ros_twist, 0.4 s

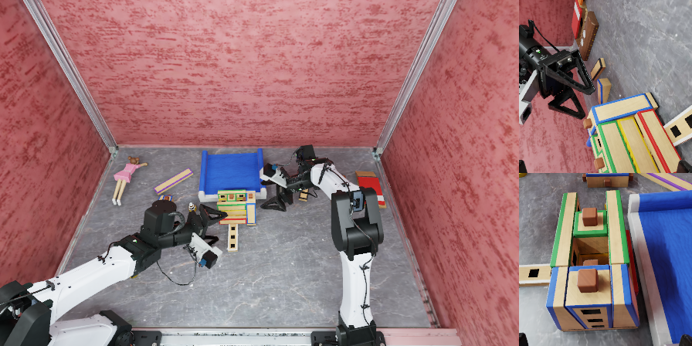R 425 -81 112, -1 86 -52, 100 -1 -3, 95. L 273 54 163, 42 -80 -43, -31 32 -90, 95. Camera -126 -62 893, 64 0 -77, 0 -100 0

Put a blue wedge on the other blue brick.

right_twist: {linear: {x: 0.042, y: -0.035, z: -0.039}, angular: {x: -0.42, y: 0.28, z: -0.49}}
right_gripper: {position: 0.096}
left_twist: {linear: {x: 0.083, y: 0.101, z: -0.015}, angular: {x: 0.31, y: 0.41, z: 0.44}}
left_gripper: {position: 0.096}
